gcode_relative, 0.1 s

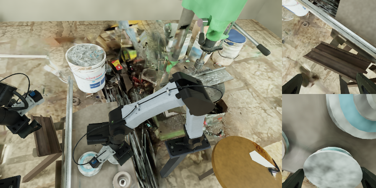R 34 -63 30, -1 2 -100, 87 49 0, 91. L 198 235 133, 37 -32 -87, -80 -59 -13, 92. Camera -229 -3 739, 59 -27 -76, -28 -95 13

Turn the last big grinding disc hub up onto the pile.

T1 G91 G1 X0.0 Y0.0 Z0.0 A0.0 B0.0 C0.0 S92.2
T2 G91 G1 X0.0 Y0.0 Z0.0 A0.0 B0.0 C0.0 S92.2
